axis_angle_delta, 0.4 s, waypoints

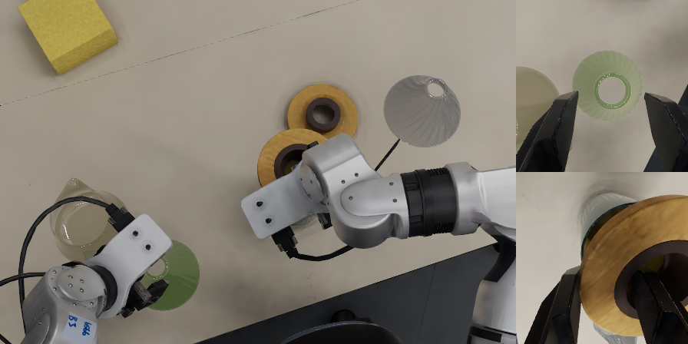R 275 -58 123, 12 3 -99, 96 25 13, 33. L 239 150 99, 22 -41 -88, -87 -49 1, 49. Camera 102 50 925, 26 -6 -96, -23 -97 0

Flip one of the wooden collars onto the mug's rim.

right position: -0.6 -0.1 -1.8; rotation: -0.27 0.96 -0.04 0.7; gripper: 0.0
left position: 0.3 -0.5 -1.4; rotation: 0.44 0.90 -0.07 0.7; gripper: 4.8
